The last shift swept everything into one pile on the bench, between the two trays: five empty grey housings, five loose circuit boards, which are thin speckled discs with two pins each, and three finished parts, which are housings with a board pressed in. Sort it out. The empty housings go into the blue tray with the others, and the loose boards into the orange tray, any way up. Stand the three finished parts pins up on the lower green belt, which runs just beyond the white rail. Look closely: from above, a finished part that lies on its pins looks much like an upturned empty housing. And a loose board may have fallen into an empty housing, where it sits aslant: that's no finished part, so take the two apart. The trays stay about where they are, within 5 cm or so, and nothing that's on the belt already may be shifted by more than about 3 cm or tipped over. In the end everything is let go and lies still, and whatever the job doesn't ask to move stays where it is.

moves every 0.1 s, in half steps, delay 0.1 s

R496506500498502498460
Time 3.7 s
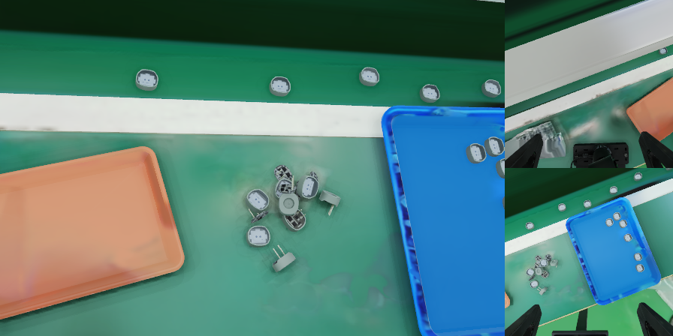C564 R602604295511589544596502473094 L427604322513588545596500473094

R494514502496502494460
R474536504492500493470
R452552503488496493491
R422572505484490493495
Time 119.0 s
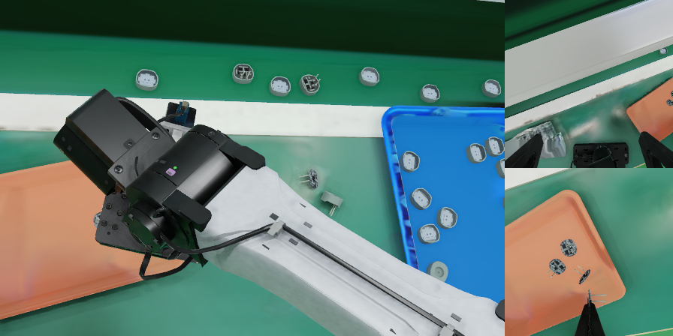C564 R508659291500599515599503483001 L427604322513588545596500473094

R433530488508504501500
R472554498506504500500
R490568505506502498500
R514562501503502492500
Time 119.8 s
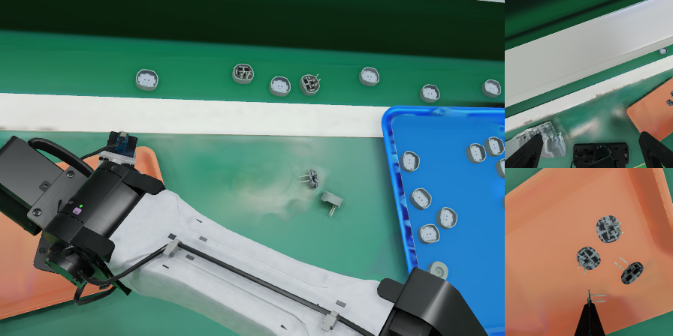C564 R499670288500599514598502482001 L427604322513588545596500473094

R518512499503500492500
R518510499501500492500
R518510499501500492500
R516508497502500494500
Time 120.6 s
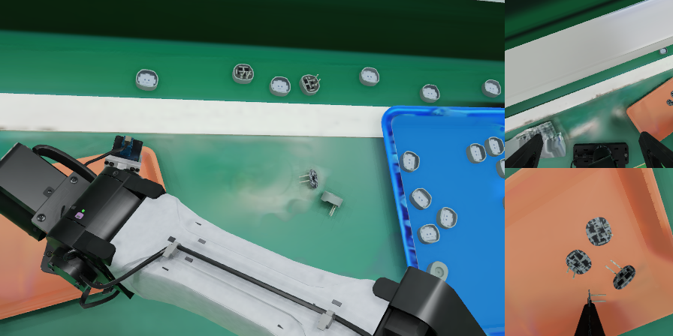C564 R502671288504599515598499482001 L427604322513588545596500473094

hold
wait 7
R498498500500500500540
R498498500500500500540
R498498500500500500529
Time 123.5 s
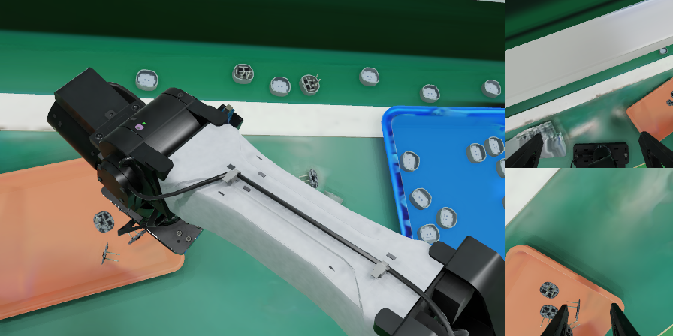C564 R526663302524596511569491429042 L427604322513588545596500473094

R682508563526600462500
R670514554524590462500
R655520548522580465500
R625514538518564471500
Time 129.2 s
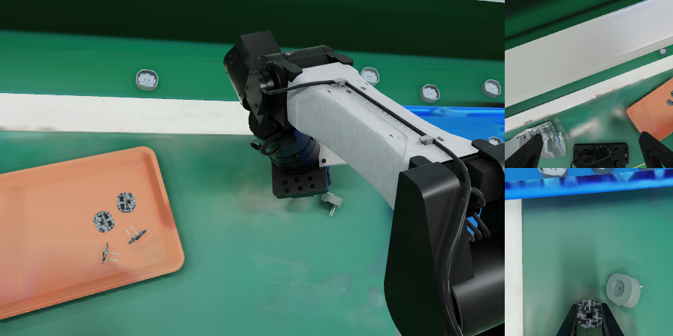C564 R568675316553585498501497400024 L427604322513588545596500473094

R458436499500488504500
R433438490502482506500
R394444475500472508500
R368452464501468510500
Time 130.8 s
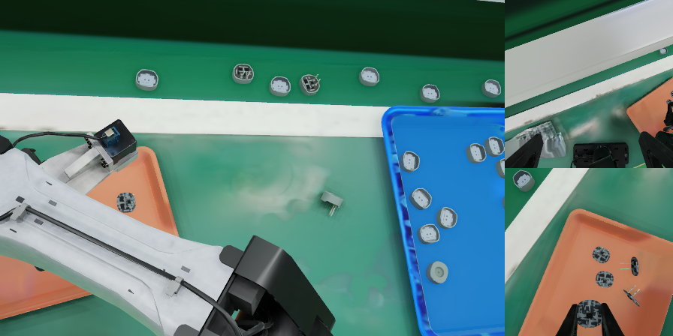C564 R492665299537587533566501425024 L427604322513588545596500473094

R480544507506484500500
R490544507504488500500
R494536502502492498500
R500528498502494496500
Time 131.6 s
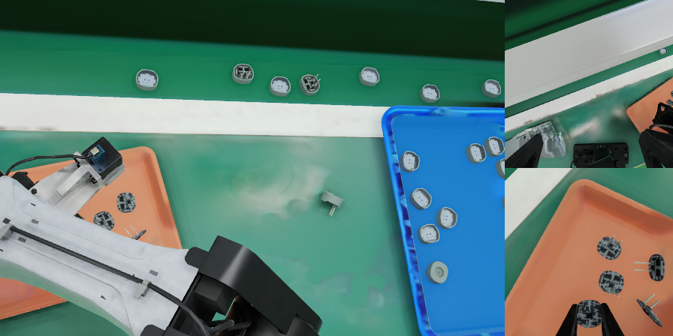C564 R493674298537586535570498429024 L427604322513588545596500473094

R492500502
R492500502
R492500500
R494498502
R494496502
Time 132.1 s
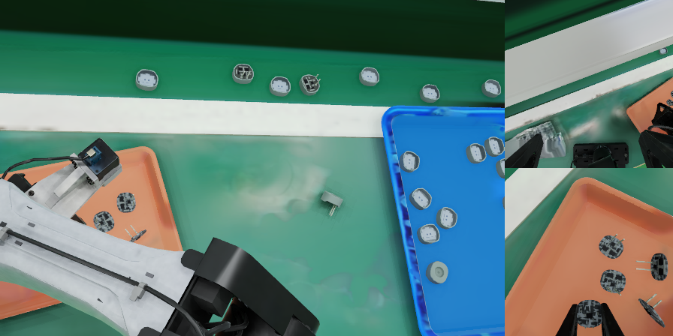C564 R492675298538585536572498430024 L427604322513588545596500473094

R496496502
R496496502
R498496502
R498496502
hold
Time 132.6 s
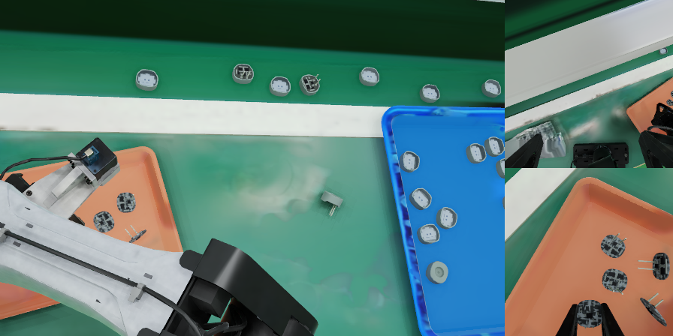C564 R492674298537585537572499430024 L427604322513588545596500473094

hold
hold
R500498500500500500530
R500498500500500500530
R500498500500500500519
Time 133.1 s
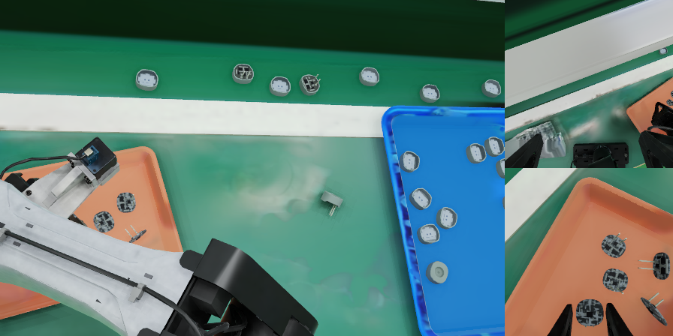C564 R492674298537585537572499430052 L427604322513588545596500473094

hold
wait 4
R498488500
R494476498
R492454495
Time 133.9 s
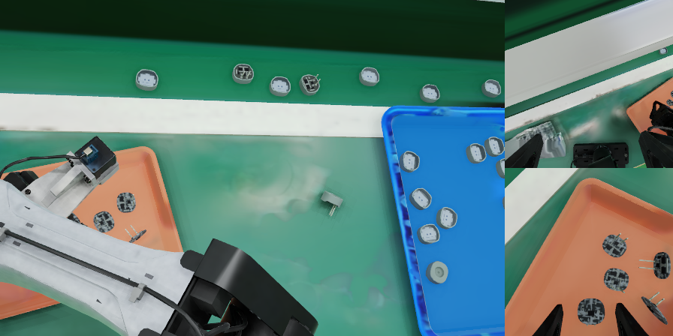C564 R491673299536585537572500430052 L427604322513588545596500473094

R495440486498496498500
R511446487498490498500
R527456490500486498500
R547464507504480504500
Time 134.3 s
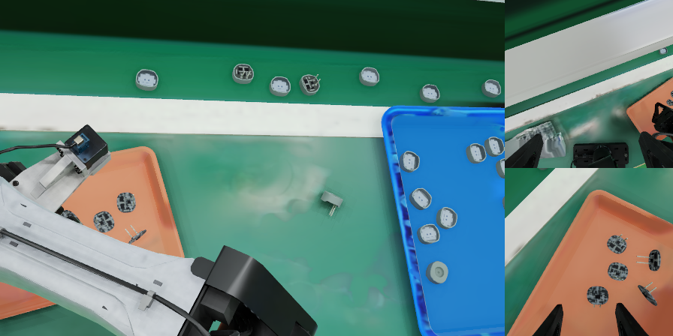C564 R491667298536585538574499433052 L427604322513588545596500473094

R550468527511476513500
R575476541511472515500
R595482550513470515500
R617486549513466511500
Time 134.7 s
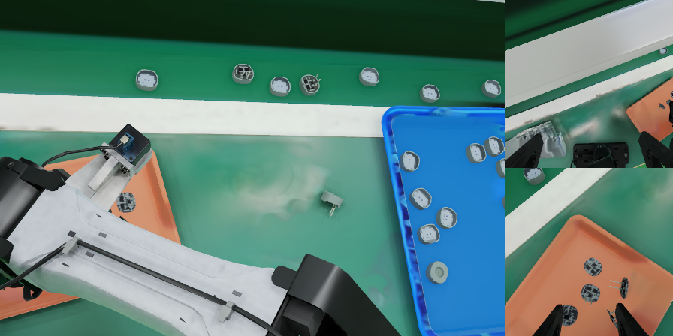C564 R506665299531586541581499442052 L427604322513588545596500473094

R623486548513462509500
R625486548512460507500
R627488550512458505500
R631492544512456505500
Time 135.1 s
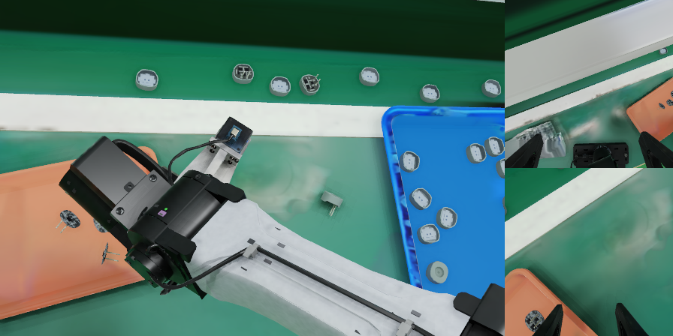C564 R533665304526584546588499453052 L427604322513588545596500473094

R631496538510456505500
R620498533510460505500
R604498532510464505500
R578498525508470505500
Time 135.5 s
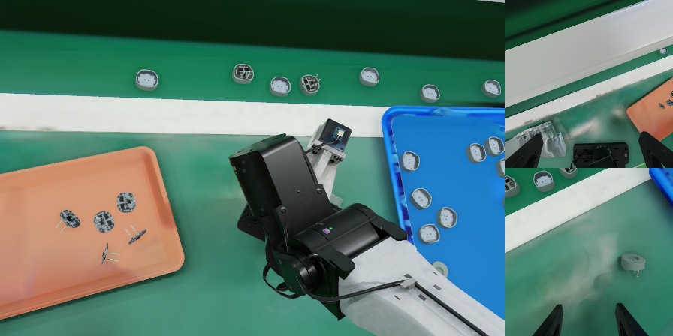C564 R558666305524584548592496460052 L427604322513588545596500473094

R559500520508474505500
R539498516508482505500
R529500510508490507500
R509496511508492507500
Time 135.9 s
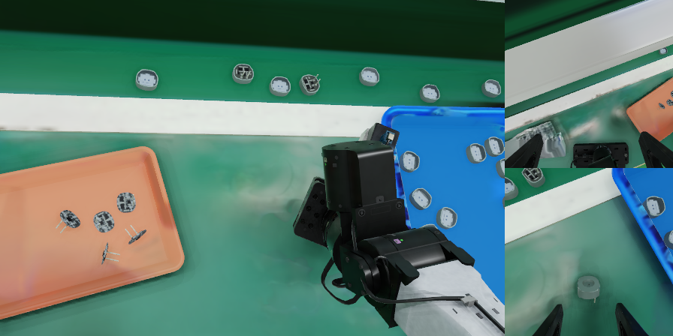C564 R573668306523585548594494465052 L427604322513588545596500473094

R495494512509492509500
R485492513511492509500
R483492513511494511500
R483490513511494511500
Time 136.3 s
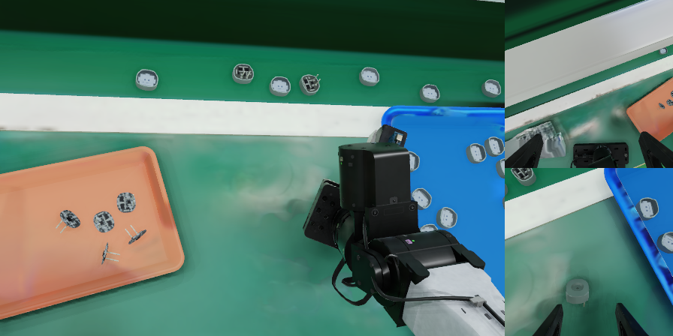C564 R575668306523585547594493466052 L427604322513588545596500473094

R485490513511496511500
R487492511511496509500
R492496506508498505500
R496498504
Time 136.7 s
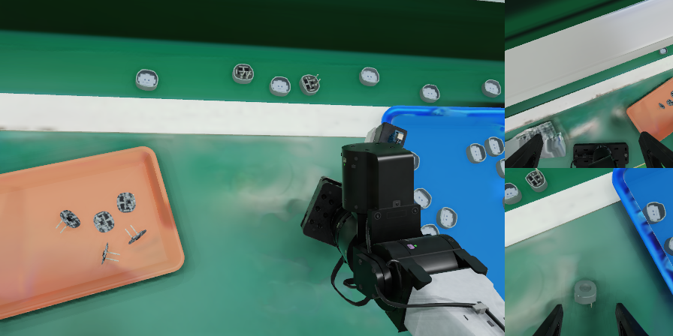C564 R573667307519584552595498468052 L427604322513588545596500473094

hold
hold
hold
hold
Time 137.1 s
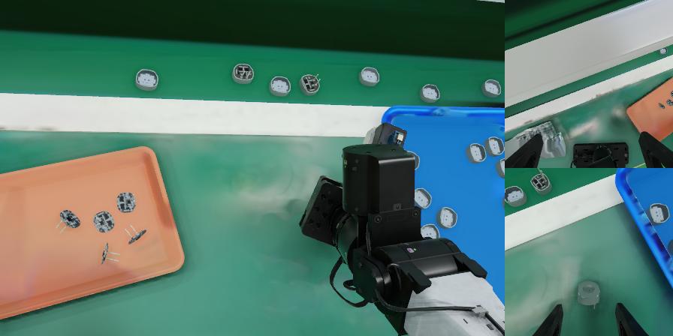C564 R573667307518583553595499468052 L427604322513588545596500473094

hold
R502510504500500500492
R502518508500502500492
R503526510500500500495
R500528506
R502528502
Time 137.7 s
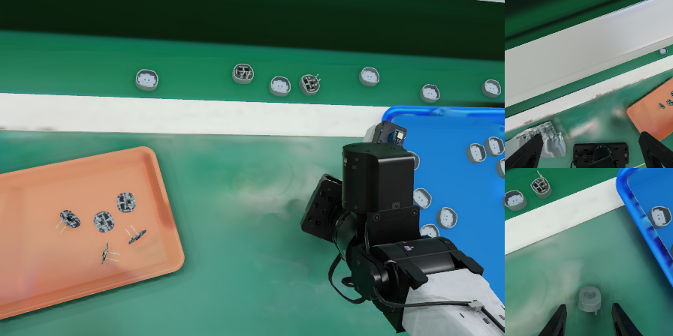C564 R573669309518583553595500468045 L427604322513588545596500473094

R500524504
R500528504
R500530502
R502526502
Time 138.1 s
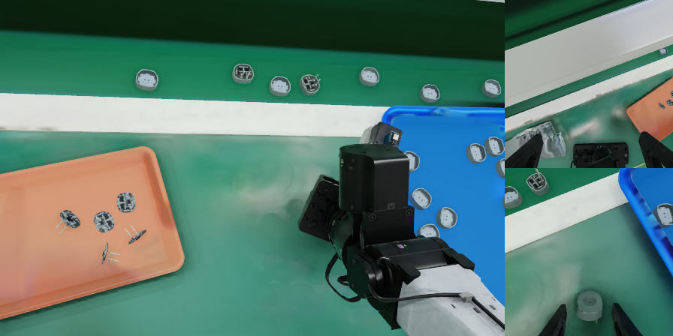C564 R573671309518582554595500468045 L427604322513588545596500473094

R502518500
R500514500
R500512498
R500514496
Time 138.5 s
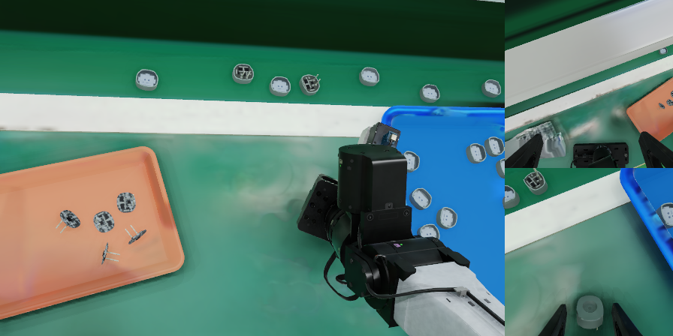C564 R573672310518582555595501468045 L427604322513588545596500473094

R500514494
R500516494
R500514494
R500508496
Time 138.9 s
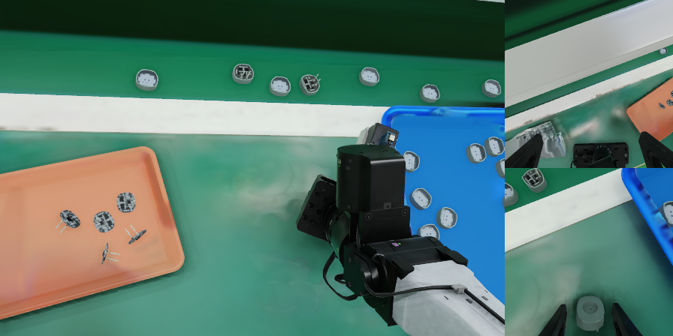C564 R573673310518583553595500468045 L427604322513588545596500473094

hold
hold
hold
R500500500500500500471
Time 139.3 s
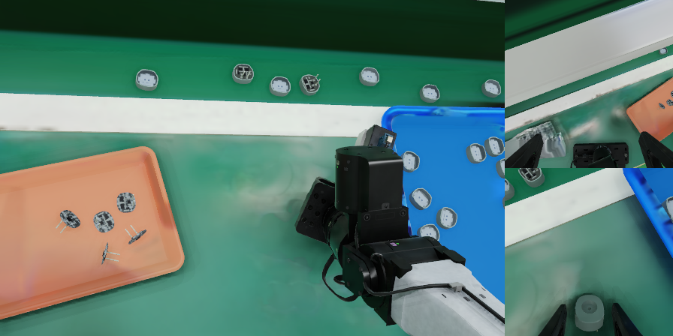C564 R573674310518583553595500468045 L427604322513588545596500473094

R500500500500500500471
R500500500500500500485
R500500500500502500492
R500500500500500500492
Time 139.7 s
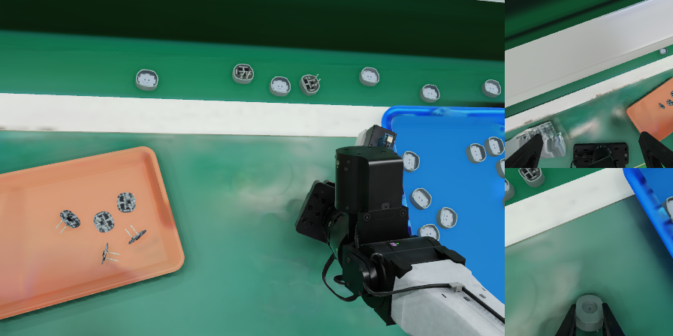C564 R573674310518583553595500468025 L427604322513588545596500473094

R500500500500500500492
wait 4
R500490500
R498482498
R498474494494510506490
R498466492491522515490
R495466486478550531490
R494474474465576546490
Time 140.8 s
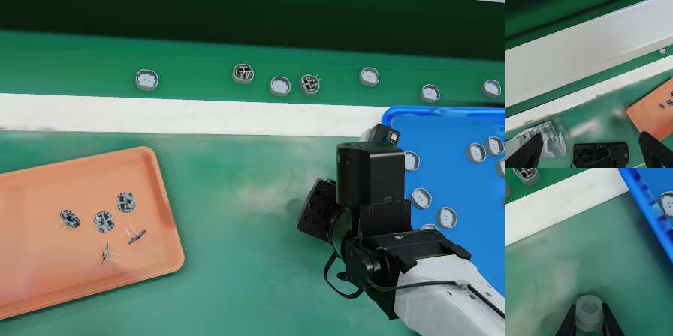C564 R573671309518586548592503461025 L427604322513588545596500473094

R496492468451598551490
R499514458441612552490
R498522460444602540490
R498516468452590529490
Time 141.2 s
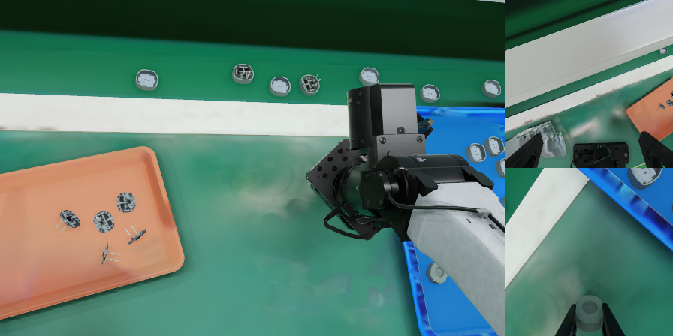C564 R573670311512597522562510422025 L427604322513588545596500473094

R499510478463568518490
R501508488473554512490
R503512486480534505490
R503514486486518501490
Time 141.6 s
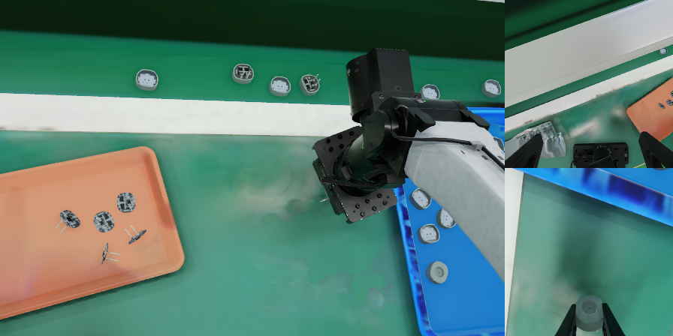C564 R572672312508599507538503407025 L427604322513588545596500473094

R503508486490508501490
R503502488494506500490
R503498490494504500490
R501498490494504498490
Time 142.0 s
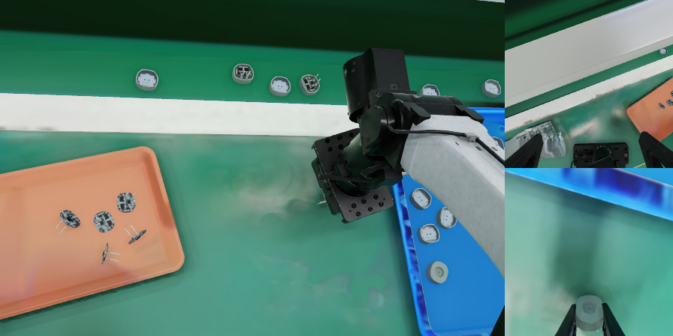C564 R572674311508600505535502406025 L427604322513588545596500473094

R501498490494504498490
R503498490494504498490
R503498490494502498490
R501498492
R502498496
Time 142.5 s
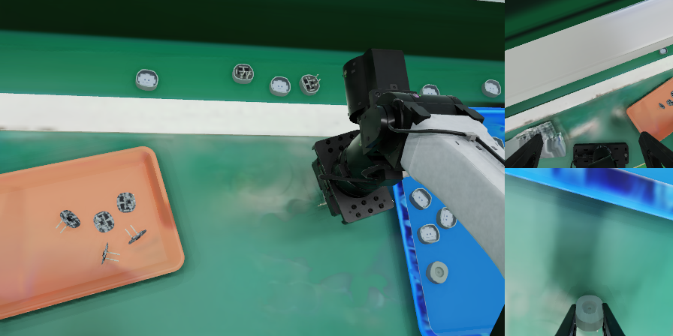C564 R572674310508600503534500406025 L427604322513588545596500473094

hold
hold
hold
hold
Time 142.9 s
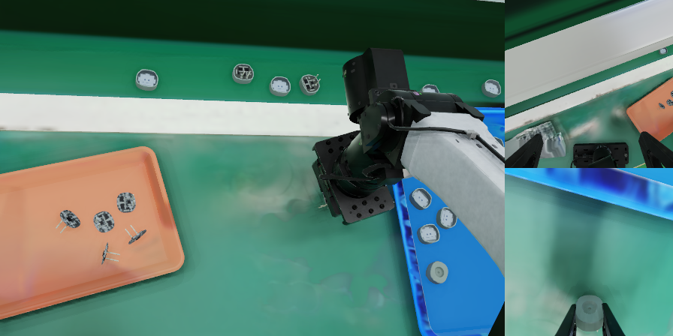C564 R572673310508600502534499406025 L427604322513588545596500473094

hold
R502500502500500500514
R502500502502500500512
R502500502502500500509
hold
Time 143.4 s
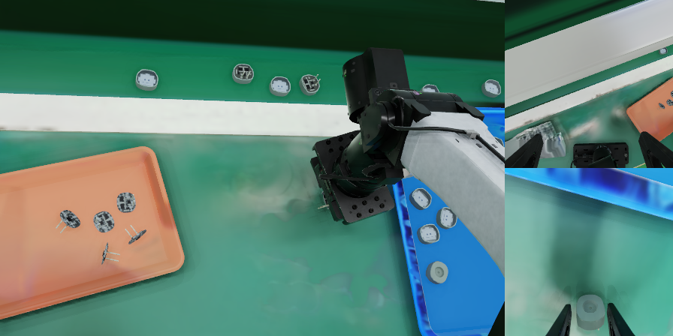C564 R572673310508600502534499406036 L427604322513588545596500473094

hold
hold
hold
hold
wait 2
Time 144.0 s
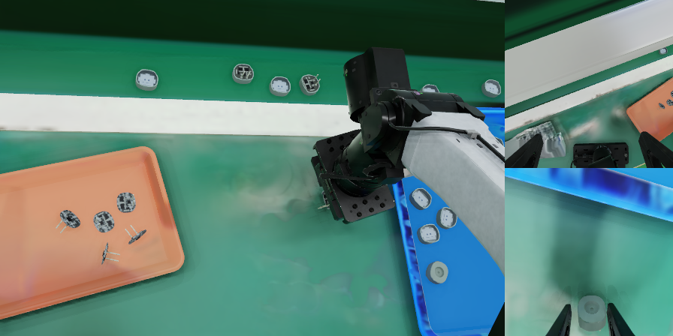C564 R573673310508600503534500406036 L427604322513588545596500473094

R500500496
R500500496
R500500496
hold
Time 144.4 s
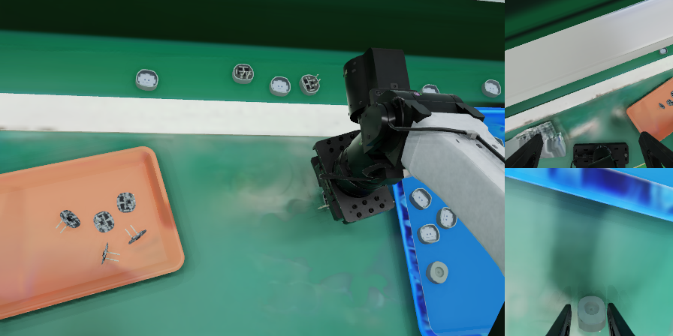C564 R573674310508600502534500406036 L427604322513588545596500473094

hold
hold
hold
R500488502500498500517
R500480504500498500518
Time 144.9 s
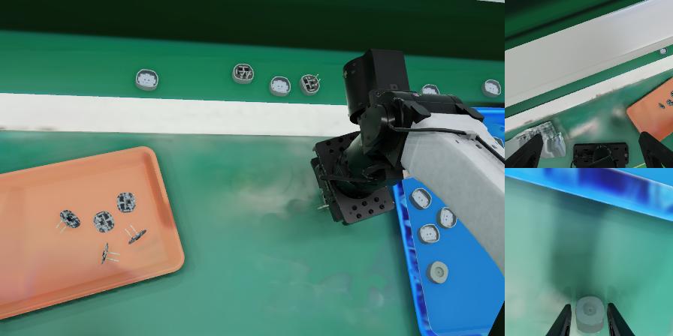C564 R573674310508600502534499406043 L427604322513588545596500473094

R500476504498482496510
R500472506498466494500
R500470508495430488500
R502472506493400484500
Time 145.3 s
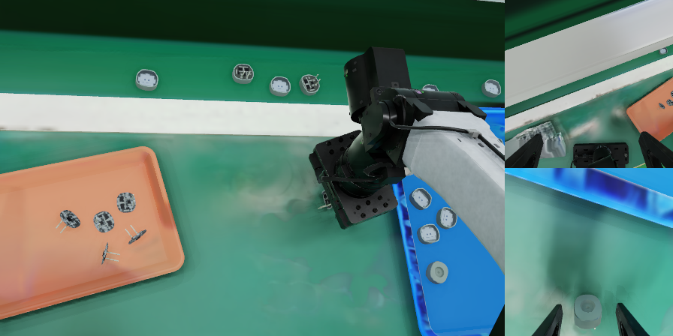C564 R573672309510599501544497410053 L427604322513588545596500473094

R502474506487372481500
R504476506483356477500
R504480506479356477500
R502482506479358477500
